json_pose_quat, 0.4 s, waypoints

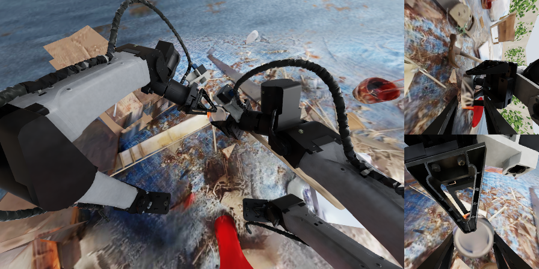R 276 -29 166, 42 72 -54, 88 -48 4, 60. L 285 3 182, -16 -85 -51, -28 -45 85, 44. Camera 56 1 554, 37 5 -93, 6 -100 -3
{"right": {"position": [0.276, -0.029, 0.166], "rotation": [0.227, -0.751, -0.456, -0.419], "gripper": 0.060}, "left": {"position": [0.285, 0.003, 0.182], "rotation": [0.497, 0.852, -0.165, 0.001], "gripper": 0.044}}

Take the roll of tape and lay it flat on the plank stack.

{"right": {"position": [0.276, -0.029, 0.165], "gripper": 0.020}, "left": {"position": [0.286, 0.004, 0.178], "rotation": [0.494, 0.854, -0.166, 0.004], "gripper": 0.000}}
